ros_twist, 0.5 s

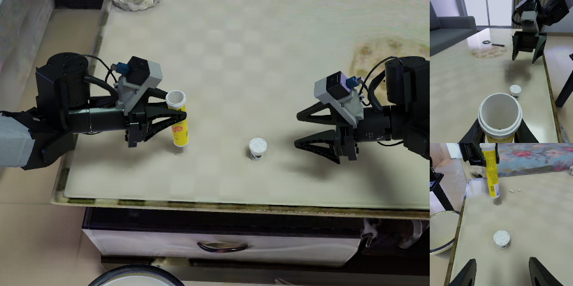R 336 -142 99, 15 92 -36, 99 -17 -2, 59. L 347 74 137, 27 -94 -20, -96 -26 -3, 31. Camera -120 0 718, 57 1 -82, 2 -100 0

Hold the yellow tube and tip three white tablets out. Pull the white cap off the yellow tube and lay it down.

right_twist: {linear: {x: 0.000, y: 0.000, z: 0.000}, angular: {x: 0.00, y: 0.00, z: 0.00}}
right_gripper: {position: 0.060}
left_twist: {linear: {x: -0.001, y: 0.001, z: -0.036}, angular: {x: -0.01, y: 0.00, z: 0.00}}
left_gripper: {position: 0.000}
